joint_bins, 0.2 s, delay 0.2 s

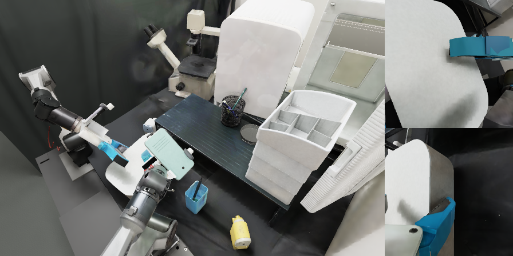R joints 25 29 -25 25 52 153, 139 -94 123, 44 52 -73, 9 -84 -54, 96. L joints -101 48 -40 43 52 28, 86 -19 140, 42 -72 -56, -36 -70 62, 122. Camera -99 -497 789, 51 47 -72, 68 -73 0

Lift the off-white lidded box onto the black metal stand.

143 136 103 113 137 144 197 131 132 103 118 141 147 251
